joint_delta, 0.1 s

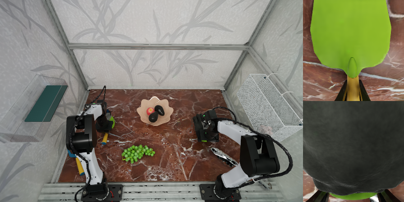R joints 5 91 50 -42 2 6, 281 -285 29, 13 -2 -99, -2 -100 2, 74. L joints 6 112 74 -55 0 9, 334 339 23, -6 0 -100, -5 -100 1, 18. Camera -124 65 893, 64 -2 -77, -1 -100 1

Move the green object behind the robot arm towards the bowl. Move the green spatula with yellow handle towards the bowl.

R501508481523488489460 L495498485534503463482
